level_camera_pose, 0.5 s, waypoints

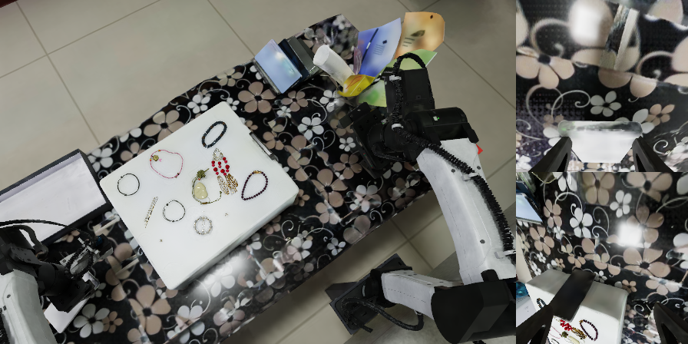R 213 652 301, -26 91 32, 56 41 -72, 94. L -381 769 16, 3 100 -4, 74 -5 -67, 56. Camera 837, 1 94 34, 100 -1 0
R553663325474591532556541428094 L405692254503600496574495433056

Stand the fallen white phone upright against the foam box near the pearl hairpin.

L416677259537588529568495427015
